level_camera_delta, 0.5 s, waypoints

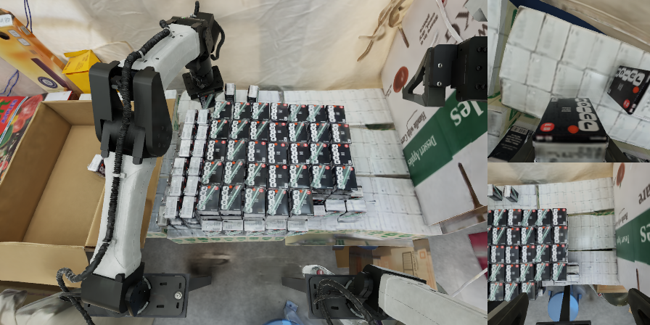R 283 250 230, 1 89 46, 100 0 -3, 94. L -120 547 491, -6 98 19, 95 -1 32, 48. Camera 642, -1 90 43, 100 1 0

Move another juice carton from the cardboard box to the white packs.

R500500500500500500500 L499531509504498503495
